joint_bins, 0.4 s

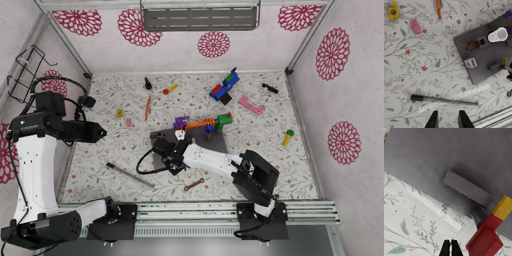R joints 62 110 78 -48 2 21, 192 38 67, 13 13 -98, 65 -76 -1, 0. L joints 12 74 84 -82 21 20, 255 297 267, 35 -30 -89, -23 -95 22, 21. Camera -42 -35 905, 44 1 -90, -1 -100 -2

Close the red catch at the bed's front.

128 129 128 128 128 128 0 128 128 128 128 128 128 59
